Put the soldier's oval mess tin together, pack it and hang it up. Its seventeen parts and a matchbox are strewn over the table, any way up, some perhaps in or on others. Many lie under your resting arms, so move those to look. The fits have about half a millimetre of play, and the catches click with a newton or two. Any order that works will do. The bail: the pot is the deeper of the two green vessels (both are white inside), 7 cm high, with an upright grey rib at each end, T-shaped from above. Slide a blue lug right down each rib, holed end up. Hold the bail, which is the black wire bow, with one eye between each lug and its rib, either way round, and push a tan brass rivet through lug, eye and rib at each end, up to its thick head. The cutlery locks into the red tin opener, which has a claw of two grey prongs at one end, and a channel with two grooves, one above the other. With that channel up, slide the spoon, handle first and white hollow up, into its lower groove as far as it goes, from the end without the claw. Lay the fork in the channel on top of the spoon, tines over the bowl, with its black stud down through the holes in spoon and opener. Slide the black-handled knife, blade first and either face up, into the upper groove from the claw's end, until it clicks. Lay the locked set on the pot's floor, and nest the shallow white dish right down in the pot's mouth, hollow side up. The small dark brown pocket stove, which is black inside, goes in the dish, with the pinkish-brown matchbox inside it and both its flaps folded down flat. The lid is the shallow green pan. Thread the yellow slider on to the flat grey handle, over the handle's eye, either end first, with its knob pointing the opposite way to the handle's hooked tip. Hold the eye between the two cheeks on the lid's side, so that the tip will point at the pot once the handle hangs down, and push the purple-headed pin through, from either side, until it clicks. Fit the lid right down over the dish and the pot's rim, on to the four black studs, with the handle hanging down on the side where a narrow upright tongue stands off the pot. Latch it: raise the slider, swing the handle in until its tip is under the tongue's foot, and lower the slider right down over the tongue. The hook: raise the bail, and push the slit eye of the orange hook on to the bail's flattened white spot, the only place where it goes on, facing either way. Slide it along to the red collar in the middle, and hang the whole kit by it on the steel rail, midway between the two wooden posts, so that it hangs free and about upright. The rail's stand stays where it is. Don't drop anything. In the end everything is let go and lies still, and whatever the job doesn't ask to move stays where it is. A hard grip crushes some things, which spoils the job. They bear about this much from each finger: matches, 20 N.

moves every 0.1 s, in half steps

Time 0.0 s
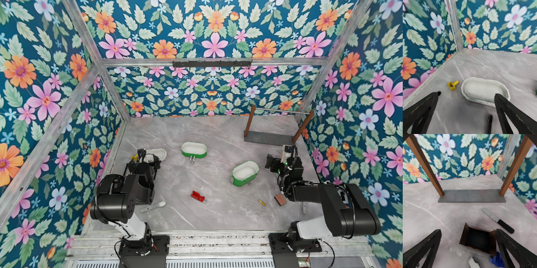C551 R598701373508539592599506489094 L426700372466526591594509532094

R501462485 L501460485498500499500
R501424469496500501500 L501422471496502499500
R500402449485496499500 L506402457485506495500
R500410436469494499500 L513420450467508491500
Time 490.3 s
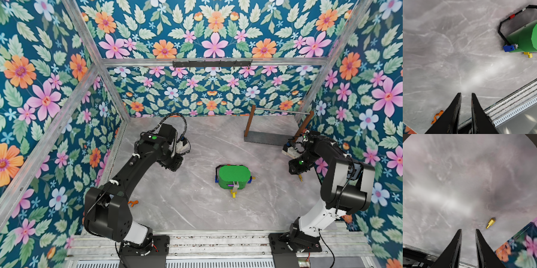C551 R615709354492600505592506540024 L471685350521596519585491448018

R555514508495538489505 L404468467503458512500
R555514506495538489505 L404470467501460512500
R551514507495536489500 L410472468501462512500
R538510504496526491500 L432482475501472512500
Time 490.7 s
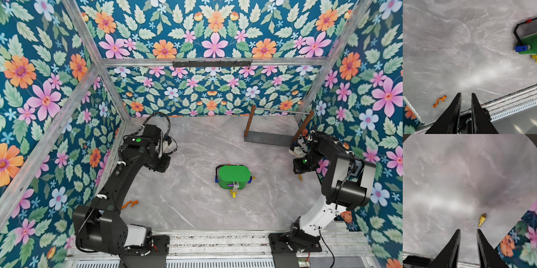C551 R622712355495600503597504523029 L458680346515596523593494465018

R534508504496522491500 L443484476500476510500
R530506503496520493500 L448484479502478510500
R530506503496520493500 L446484482502478510500
R527506500496518493500 L453482484504480509500
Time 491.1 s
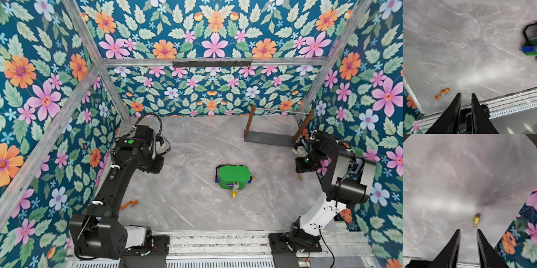C551 R625712356496600503599503514029 L452678343511597522596495473018

R522506499496514493500 L459484485504482509500
R520506497496512493500 L464484488504484507500
R520506499496510493500 L465484492504486507500
R520504499496510493500 L468484493506488507500
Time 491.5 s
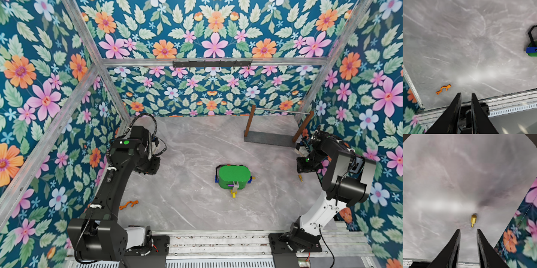C551 R627713356497600502600503509029 L449678341509597522598496479018

R518504500498510492500 L468482493506488509500
R518504498496510493500 L470480495508488508500
R514504497497508495500 L474482496508490508500
R512504497497506495500 L479484499508492506500
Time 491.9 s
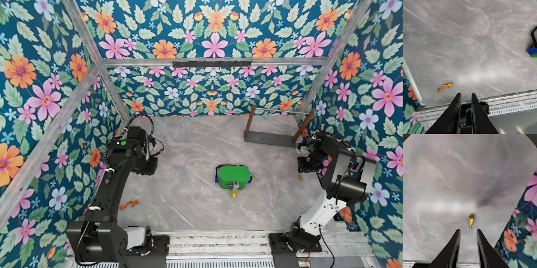C551 R628713356498600501600502506029 L446677340508597522598496482018

R510502498499504494500 L484484502508494506500
R508502498499502494500 L484486502508494506500
R508502498499502494500 L486486501508494506500
R507502496499502494500 L486486501508494506500
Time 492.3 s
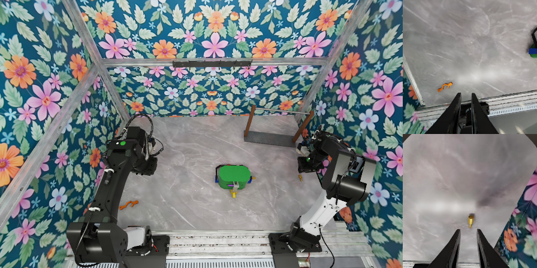C551 R629714356498600501600502505029 L446677340507597522598497483018

R507502496 L488486503506496507500
R503502497 L490490502505496505500
L495494503
L497496503
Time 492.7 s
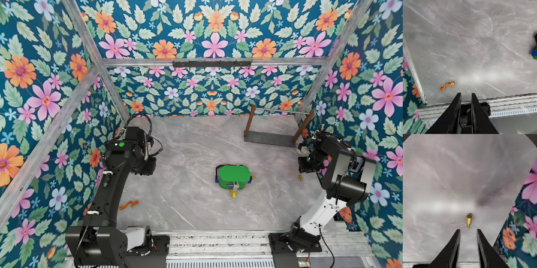C551 R630714356500600501600500504029 L444675340504597524599500484018

R499502496
R497502497
R497502497 L501498504
R497502497 L503498503
hold
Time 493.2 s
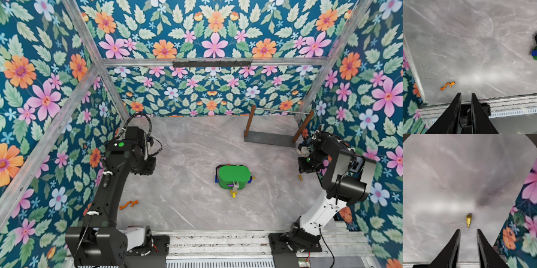C551 R630714356500600500600500504029 L444675340504597525599500485018

hold
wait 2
R500514498500502500500
R501526498500506500500
R501530498500506500500
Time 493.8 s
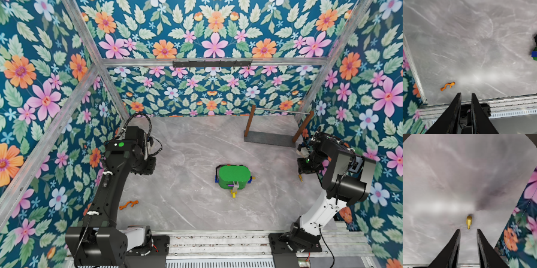C551 R629715355500600501600500504029 L444675340504597525599500485018

R502530501
R503528503
R503528503
R503522503
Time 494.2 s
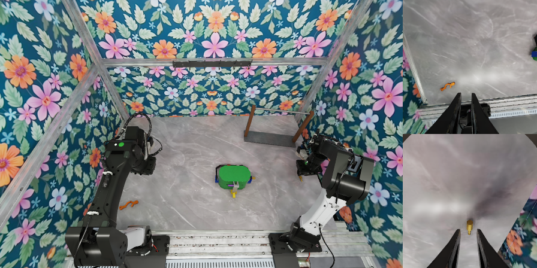C551 R629719355500600500600500502029 L444675340504597525599500485018

R503522503
R501522504
R501524504
R500520502
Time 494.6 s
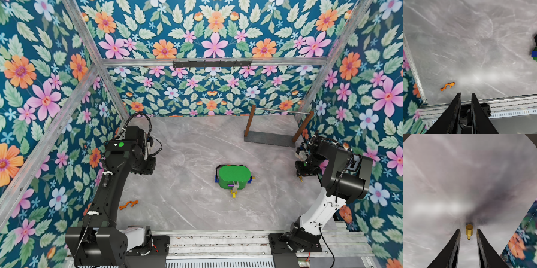C551 R629722355500600501600500502029 L444675340504597525599500485018

R500514502
R500508502
R500508500
R500508500
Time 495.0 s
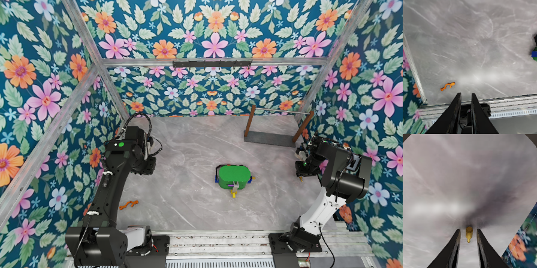C551 R630723355501600501600499502029 L444675340504597525599500485018

R500506498
R498504499
hold
hold
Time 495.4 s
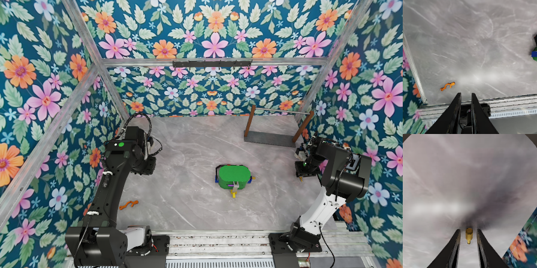C551 R630723355500600500600500501029 L444675340504597525599500485018

R500500500498500500472
R500500500500500500472
R500500500500500500489
R500500502500500500490
R500500502500500500490
R500500500500500500490
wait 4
R502470500
R502440500
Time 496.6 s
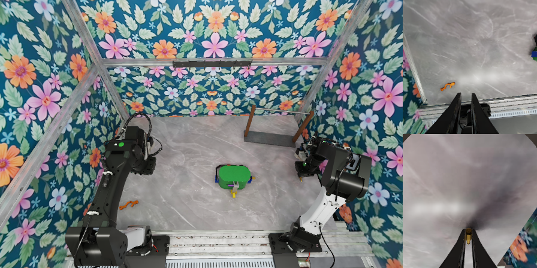C551 R629723355500600500600500501011 L444675340504597525599500485018

R499396504
R496360507504496499490
R471364517504480499490
R447386521500466500490
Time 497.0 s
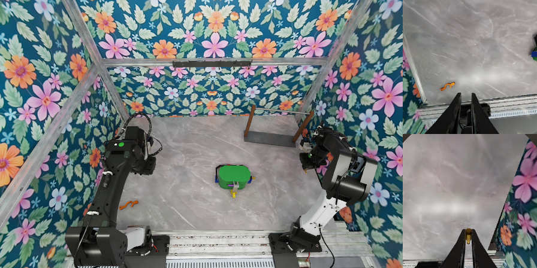C551 R630707359501600503600498504011 L444675340504597525599500485018

R425432524496452501490
R418460525494446501490
R420476529494446499490
R426482534496446499490
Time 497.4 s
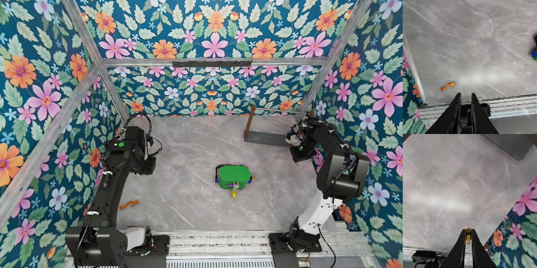C551 R616701365501600501596499529011 L444675340504597525599500485018

R426484536496444499490
R426484534498444500490
R423482532500444500490
R420484527500444500490
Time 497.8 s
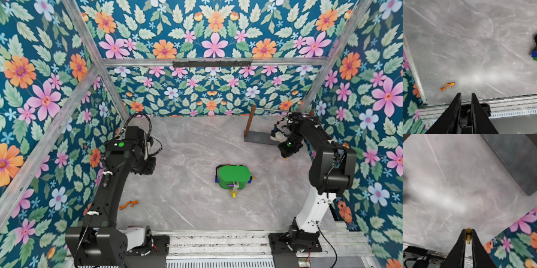C551 R604700372500600501584499554011 L444675340504597525599500485018

R415484524498444499490
R415486522498444499490
R444486513498458499490
R444488507498460500490
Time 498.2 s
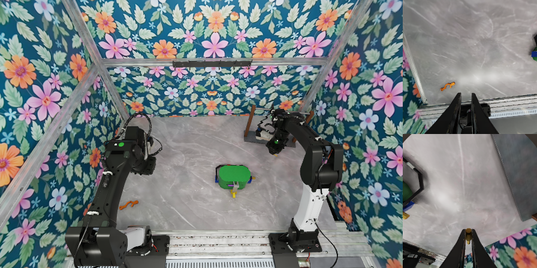C551 R590700376500600501567499574011 L444675340504597525599500485018

R438486506498456500490
R450486506500464500490
R435488505500460500490
R428488500500456498490
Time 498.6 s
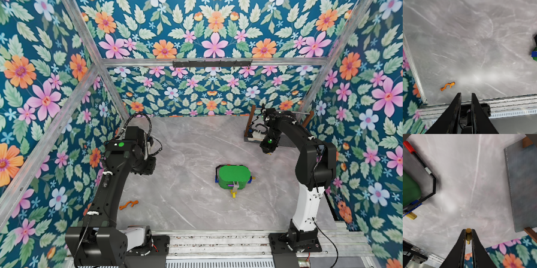C551 R582699378500600501553499585011 L444675340504597525599500485018

R443488503500464498490
R434490499500460500490
R431490496498458500490
R446488496498464500490
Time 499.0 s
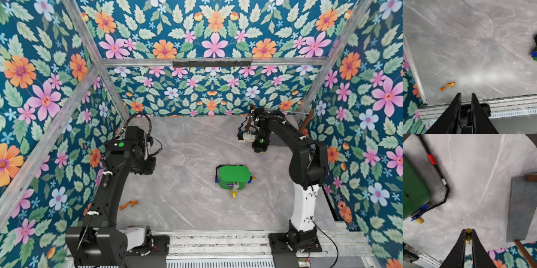C551 R571699379500600501536499593011 L444675340504597525599500485018

R435488495498460500490
R430490490498458499490
R442490489498464499490
R435490484498460499490
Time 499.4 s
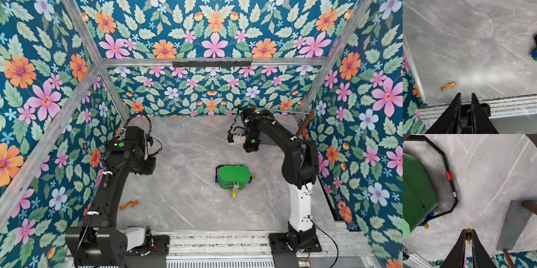C551 R559699378500600501518499598011 L444675340504597525599500485018

R432490481498458499490
R445490484500464500490
R435492478500460500490
R431492475498458499490
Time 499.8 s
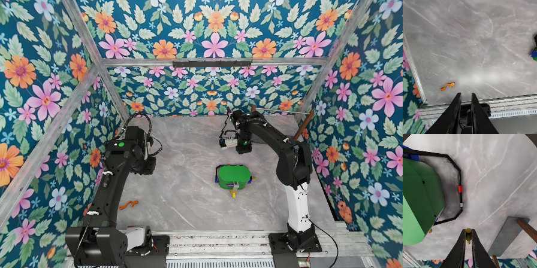C551 R549699376500600501500499600011 L444675340504597525599500485018

R442492481498464499490
R435492476498460499490
R437492467498458499490
R446490471498464499490
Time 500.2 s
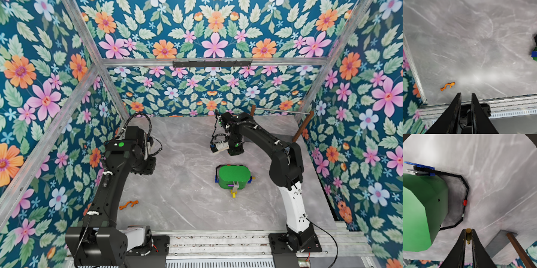C551 R538700373500600501481499598011 L444675340504597525599500485018

R438492465498460499490
R436492464498458499490
R447494467498462499490
R443494460500460498490
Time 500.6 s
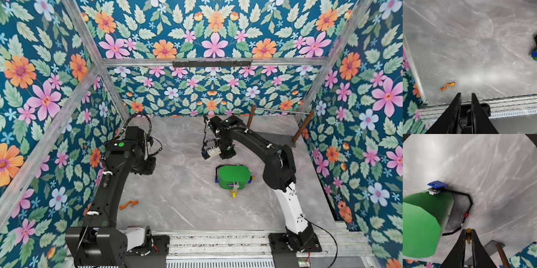C551 R528700369500600501465499594011 L444675340504597525599500485018

R441494456500458498490
R448492463500462498490
R443492458498460500490
R444494452498458499490
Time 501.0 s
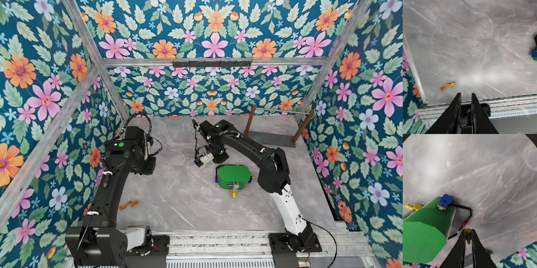C551 R518700363499600502448498586011 L444675340504597525599500485018

R453494458498464499490
R447496449498460499490
R446496445498458499490
R454496451498462499490
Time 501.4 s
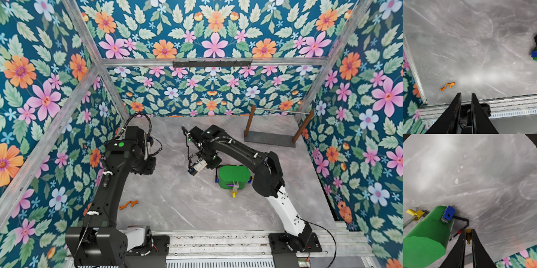C551 R508700355499600502432498573011 L444675340504597525599500485018

R450496446498460499490
R448496442497458497490
R455496449499462496490
R462522453499468496490
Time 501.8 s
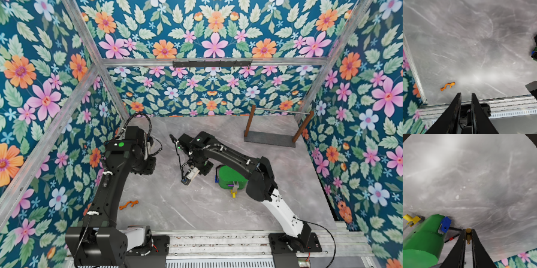C551 R499701349498600502420497561011 L444675340504597525599500485018

R476548458497472497490
R481562470497476497490
R484564485500482500490
R483556496503488503490
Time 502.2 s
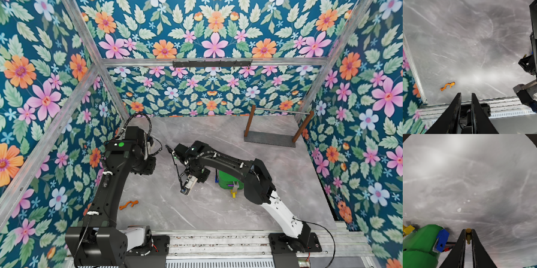C551 R496710343501600500414501552011 L444675340504597525599500485018

R489552498503492503490
R490542502503494503490
R490526502503494503490
R492520502501496504490
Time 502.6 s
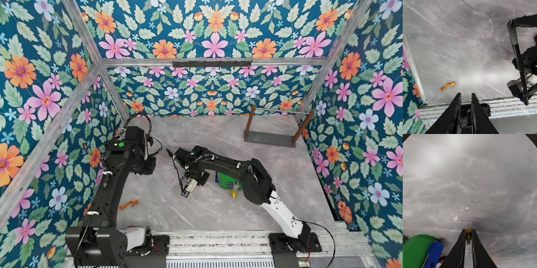C551 R495717343500600501414499550011 L444675340504597525599500485018

R496522499
R499524496
R501522498
R501520498
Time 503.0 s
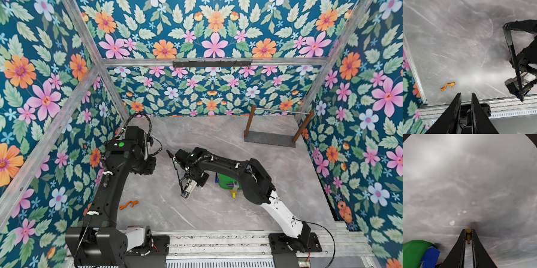C551 R495720344499600501414498550011 L444675340504597525599500485018

R503520495
R503522495
R503518495
R503514495
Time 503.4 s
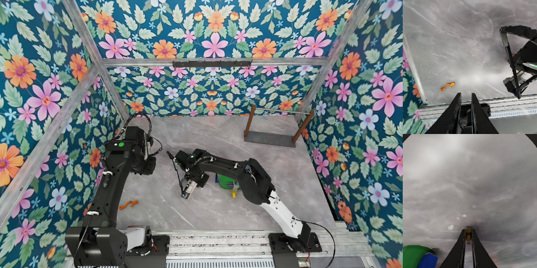C551 R495722344499600501414498550011 L444675340504597525599500485018

R503508495
R505506495
R505504495
R505504495
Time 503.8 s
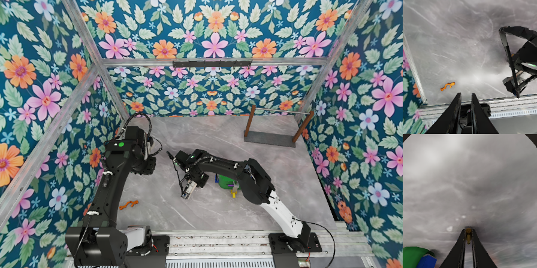C551 R495723344499600502413498550011 L444675340504597525599500485018

R505504495
R505502495
R505502495
R503502495
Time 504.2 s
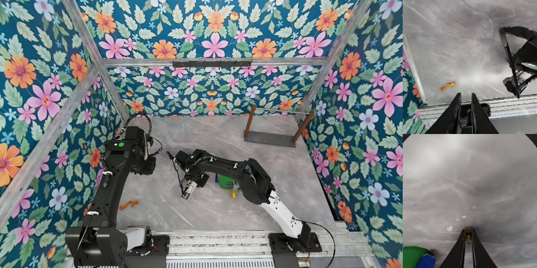C551 R495723344499600502413498549011 L444675340504597525599500485018

R503502495
R503502495
R503502495
R503502495
R503502495
R503502495
R503502497
R503502497
R503502497
R503502497500500498515
R503502497500500498515
R503502497500500498513
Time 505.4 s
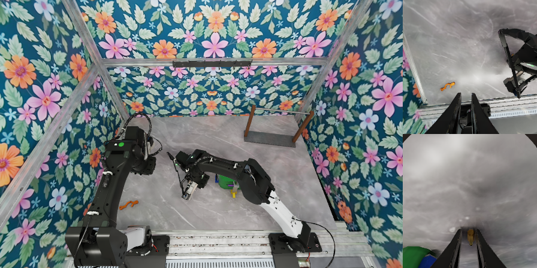C551 R496724343500600500413500549025 L444675340504597525599500485018

R497498503
R497498503
R497498503
R497498503
R497498503
R497498503
R497498503
R497498503
R497498503
R497498503
R497498503
R497498503
R497498503
R497500503
R497498503
R497500503
R497472503 L498458499500502500500
R499446502 L496414499502504500500
R501420506500502502500 L506422527504508499500
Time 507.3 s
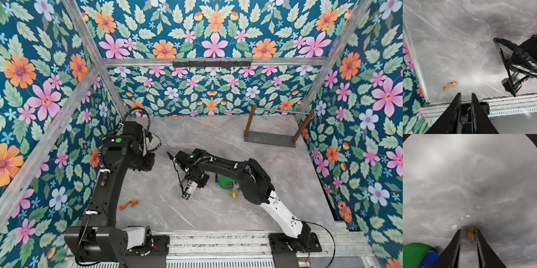C551 R496721343501600500413501549025 L444667343504596529599501485018

R504406509501506504500 L517460545502512500500
R512400509501508504500 L526504558496514501500
R516418507500508502500 L523516544496512501500
R530428514501518504500 L529508555504512499500
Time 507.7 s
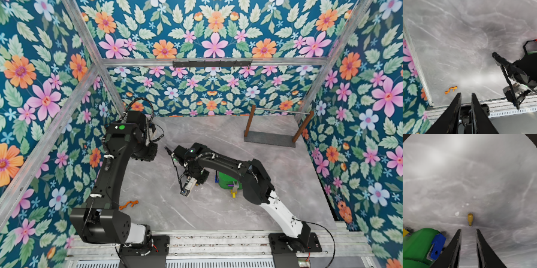C551 R496712343501600499413502550025 L446666351505596527598501481018

R538430524501526506500 L530500567510512500500
R549428534504534509500 L538500586512514499500
R538430532505530511500 L530504569510512500500
R538430532507530511500 L532508568510510500505
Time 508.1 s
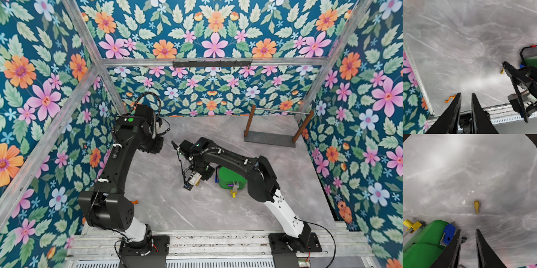C551 R502708347502600499421502561025 L451667361506596529597501476019

R534434531507532513500 L537508569512510499505
R545436533505536511500 L544508584514512499500
R535440525505528511500 L534510568512510499500
R536436531507532513500 L542518556512510499500
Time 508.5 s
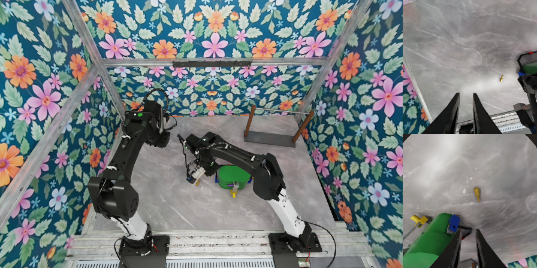C551 R508704350501600500430501571025 L456670371508595532596502471022

R541436527505534513500 L554524547512510499500
R548434528505538513500 L569534550514512499500
R550430529507540513500 L574550534510510498500
R550432529507540513500 L571564514508508498500
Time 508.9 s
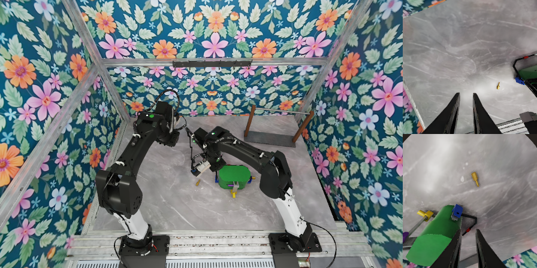C551 R515699354499600501443499582025 L467674376511593536593502464022

R551434523505540513500 L568566501508506498500
R537444516505530511500 L550546503508502498500
R539446516505530511500 L549534499514502497500
R541446515505532513500 L552532496515502494500
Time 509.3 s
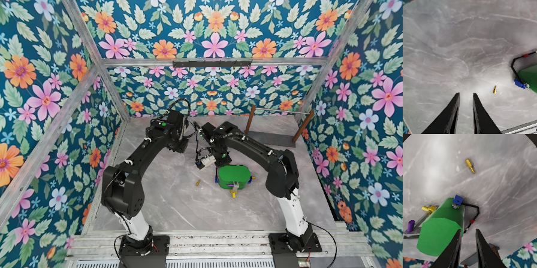C551 R521695357499600502456498590025 L476684374513593535592502461022

R549442515505536513500 L561546482513504495500
R539444516507530513500 L550524486513502495500
R538442514509530514500 L546518487517502492505
R539446509507532513500 L545518483519500492505
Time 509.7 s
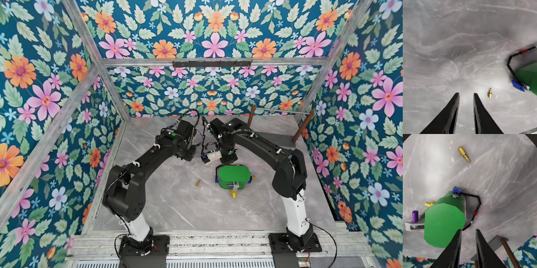C551 R527692359498600503468496595025 L483692370514592535591502458024

R548446511507536513500 L553532471517502492500
R536448514509530514500 L546522479513502493500
R540448511507530513500 L542522478515502492500
R539448509507532513500 L539522474516502490500
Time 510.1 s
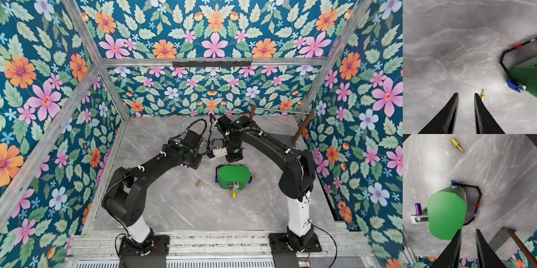C551 R534688360497600504483495598025 L491699363517591538589502455027

R545448510508536515500 L542536459514504491500
R539452507507530513500 L538522469512504491500
R540452505509530512500 L525518467514500491500
R540452503509532512500 L514518462514498491500
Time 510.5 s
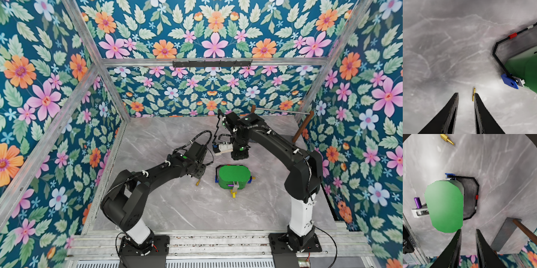C551 R541686361496600505498495600025 L496706355520590539588501452027

R548450501509536512500 L509530442512500491500
R536452506509530514500 L509518459510500491500
R536454504509530514500 L497516462511498493500
R537456500509532512500 L484512459513496493500
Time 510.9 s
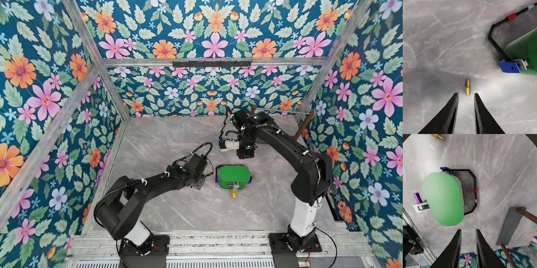C551 R547683361495600507512494599025 L495712346522589540587501451027

R545456498509536512500 L472520441511498493500
R537456502511530512500 L477514454507498494500
R547454497511536514500 L492502481507496494500
R556452495511544514500 L503494503509496496500
